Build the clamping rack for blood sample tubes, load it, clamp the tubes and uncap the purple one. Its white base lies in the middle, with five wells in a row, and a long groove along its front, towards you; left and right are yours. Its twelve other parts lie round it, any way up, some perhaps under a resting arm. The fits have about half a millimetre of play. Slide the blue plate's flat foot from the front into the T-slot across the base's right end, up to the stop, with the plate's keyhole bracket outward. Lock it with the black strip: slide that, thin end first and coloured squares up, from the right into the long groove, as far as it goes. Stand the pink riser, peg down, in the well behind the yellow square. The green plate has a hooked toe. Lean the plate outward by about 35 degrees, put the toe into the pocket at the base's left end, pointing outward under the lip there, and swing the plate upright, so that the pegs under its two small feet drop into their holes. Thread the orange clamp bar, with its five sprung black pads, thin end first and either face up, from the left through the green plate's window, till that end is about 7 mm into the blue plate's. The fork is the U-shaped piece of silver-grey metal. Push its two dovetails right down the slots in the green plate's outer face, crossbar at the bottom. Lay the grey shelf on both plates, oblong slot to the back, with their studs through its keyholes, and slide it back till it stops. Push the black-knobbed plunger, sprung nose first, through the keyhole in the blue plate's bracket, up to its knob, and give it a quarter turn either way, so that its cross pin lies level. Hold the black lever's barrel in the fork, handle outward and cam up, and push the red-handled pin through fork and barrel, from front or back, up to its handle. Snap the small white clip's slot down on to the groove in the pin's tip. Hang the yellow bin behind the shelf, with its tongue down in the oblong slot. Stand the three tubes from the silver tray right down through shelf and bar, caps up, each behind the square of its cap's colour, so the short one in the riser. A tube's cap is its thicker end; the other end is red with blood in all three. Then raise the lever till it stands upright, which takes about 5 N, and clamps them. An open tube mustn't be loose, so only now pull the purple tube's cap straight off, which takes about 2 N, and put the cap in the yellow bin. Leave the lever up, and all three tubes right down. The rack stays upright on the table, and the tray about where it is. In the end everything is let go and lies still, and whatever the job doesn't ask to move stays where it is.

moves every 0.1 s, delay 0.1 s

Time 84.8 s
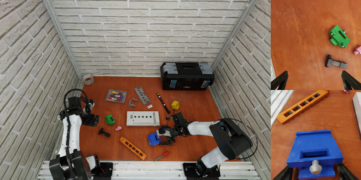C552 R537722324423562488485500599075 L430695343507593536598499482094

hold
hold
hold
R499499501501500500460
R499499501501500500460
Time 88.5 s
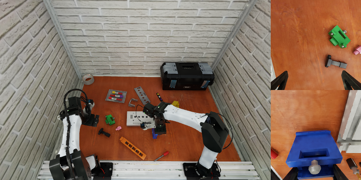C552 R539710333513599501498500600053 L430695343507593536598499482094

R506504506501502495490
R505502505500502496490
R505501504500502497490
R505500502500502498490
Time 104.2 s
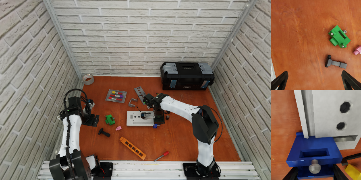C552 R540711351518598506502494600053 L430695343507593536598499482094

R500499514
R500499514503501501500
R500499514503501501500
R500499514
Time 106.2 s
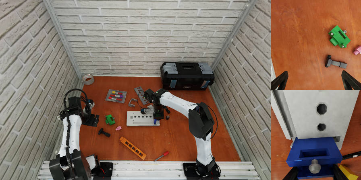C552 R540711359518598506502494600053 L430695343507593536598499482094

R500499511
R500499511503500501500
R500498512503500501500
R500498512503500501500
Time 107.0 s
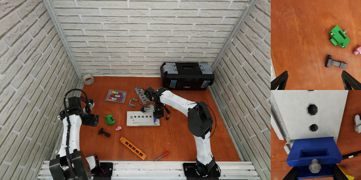C552 R540711362516598506502493600053 L430695343507593536598499482094

R500498507503501501500
R500498507503501501500
R500498507
R500498507
R500498507
R500498507
R500498506
R500498506
R500498505
R500498505
R500498505
R500498506
R500498505
R500498505
R500498505
R500498505
R500498505
R500499505
R500499505
R500499505
R500499505
R500499505
R500499502501500500500
R501500499500500500500
R501500499500500500532
R501500499500500500532
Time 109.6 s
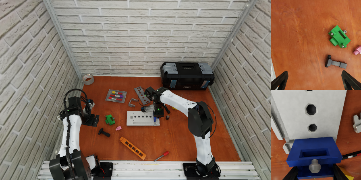C552 R540711364516598508502492600060 L430695343507593536598499482094

R501501494498500500518
R500502484494499499500
R501502484494499499500
R501502485494499499500
R501499484494499499500
R500496484494499499500
R499489483494499499500
R498481484494499499500
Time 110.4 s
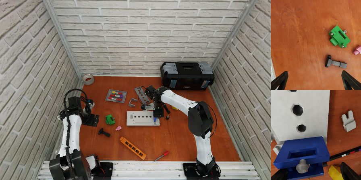C552 R541710367515598512503487599084 L430695343507593536598499482094

R497475484494499499500
R498472482494499499500
R499474481494500499500
R502476479493501499500
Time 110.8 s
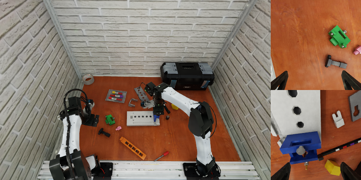C552 R539702369514598515504485599084 L430695343507593536598499482094

R507479475491505499500
R510480476491509500500
R515482478491515502460
R517484480492519504460
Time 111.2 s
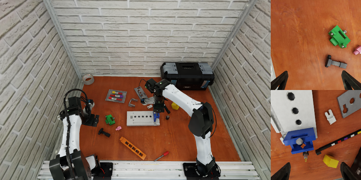C552 R539695370513598516509483598075 L430695343507593536598499482094

R520489483493523506472
R519493483493525508493
R516499483493525509500
R514506482493525509500
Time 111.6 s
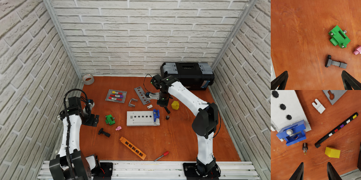C552 R547690372512598516532481593039 L430695343507593536598499482094

R513513484493526510500
R511515486493526510500
R510517488494526511500
R509517489495526511500
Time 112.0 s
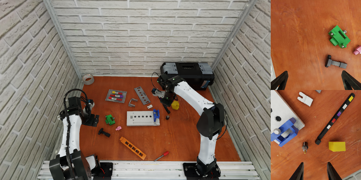C552 R554692373509599515557483581039 L430695343507593536598499482094

R508521488496526512500
R508522489496526512500
R507526491497525512500
R504526492497522512500
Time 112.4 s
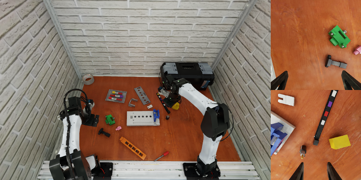C552 R560697375505599515577486562039 L430695343507593536598499482094

R501524491496518511500
R497520490496514510500
R495517489496511509500
R495516487496508507500
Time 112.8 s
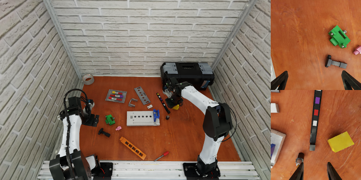C552 R564703377502598518589490545039 L430695343507593536598499482094

R496515485495507507500
R496513485495506506500
R496513485494505506500
R496513484494505506500
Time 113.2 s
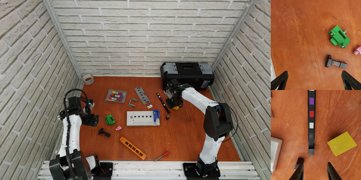C552 R565706378501598520592492538039 L430695343507593536598499482094

R495514483493504506500
R495512482493502505500
R493509482493500505500
R493508481493499504500
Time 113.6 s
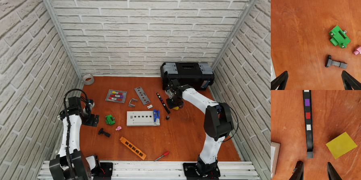C552 R565708379500598521594493533039 L430695343507593536598499482094

R493508480492499504500
R494508479492499504500
R494508479492499504500
R494508479492499503500
R493508479492499503500
R493507479492499503500
R493507479492498503500
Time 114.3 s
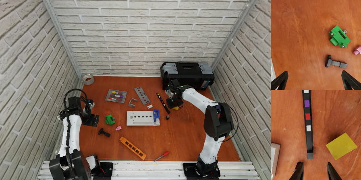C552 R565708379499598521594494532039 L430695343507593536598499482094

R494507479492498503500
R494507479492498503500
R493507479492498503500
R493507479492498503500
R493507479492498503500
R494507479492498503500
R493507479492498503500
R495506481493499503500
R496505483493499503500
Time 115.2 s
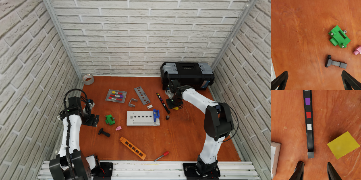C552 R565709378499598520594495532039 L430695343507593536598499482094

R496505483493499502500
R496505484494499502500
R495505484494499502500
R496505485494499502500
R496505485494499502500
R496505485494499502500
R496505485494499502500
R496505486494499502500
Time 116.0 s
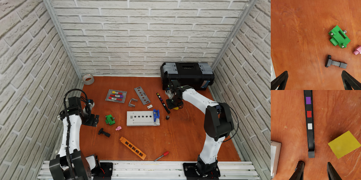C552 R565709378498598519594495532039 L430695343507593536598499482094

R497504487494499502500
R498502491496499501500
R498502493497499501500
R498502494
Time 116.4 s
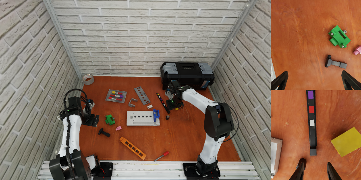C552 R565709376497599516594497533039 L430695343507593536598499482094

R498502494
R499502495
R499502495
R499502495
R499502495
R499502495
R499502495
R499501496
R499500497
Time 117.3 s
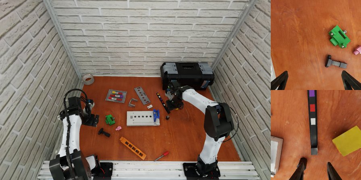C552 R564710375496599515594499533039 L430695343507593536598499482094

hold
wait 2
R499504500
R499508501
R498516502
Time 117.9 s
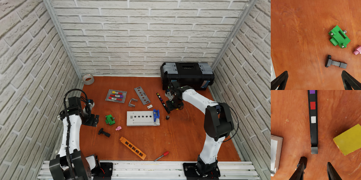C552 R565710374496599514594499533039 L430695343507593536598499482094

R497521505
R496520506
R496521507
R496522507
